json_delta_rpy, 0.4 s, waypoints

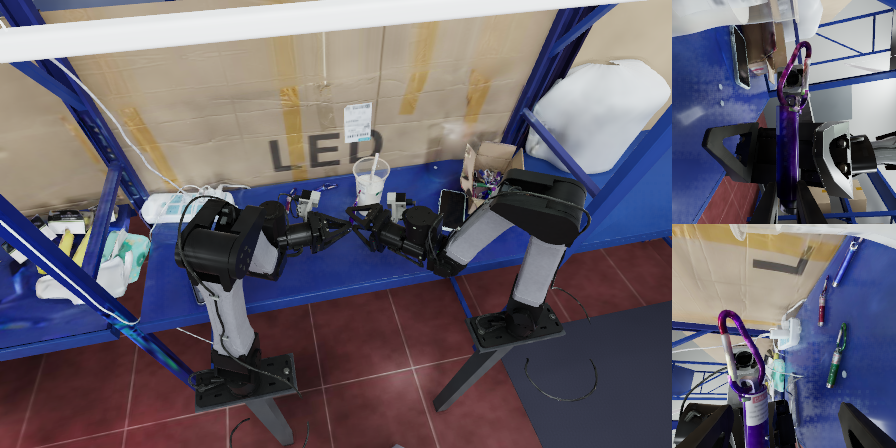R 292 9 119, 71 69 -14, 2 -22 -98, 75. L 264 37 133, 7 -100 -6, -18 -7 98, 14. Camera -248 159 815, 61 -12 -79, -19 -98 -1

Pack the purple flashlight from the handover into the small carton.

{"right": {"position": {"x": 3.1, "y": 2.6, "z": 13.7}, "rotation": {"roll": 2.2, "pitch": -2.0, "yaw": -0.1}, "grip": 0.82}, "left": {"position": {"x": -0.4, "y": 0.2, "z": -1.9}, "rotation": {"roll": 0.3, "pitch": 0.3, "yaw": -0.1}, "grip": 0.00}}
